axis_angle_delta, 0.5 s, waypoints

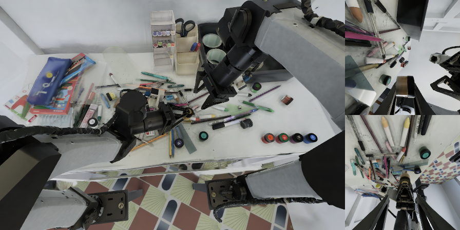R 266 -119 160, -12 42 -90, -97 -23 3, 55. L 245 -74 96, 23 -93 -29, 15 -26 95, 29. Camera 47 -2 564, 39 -7 -92, -10 -99 3

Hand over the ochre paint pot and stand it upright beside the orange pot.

right position: 0.2 0.4 0.5; rotation: 0.76 -0.64 0.10 1.2; gripper: 5.6
left position: 1.2 -0.5 2.0; rotation: -0.49 -0.85 0.20 5.0; gripper: 2.3
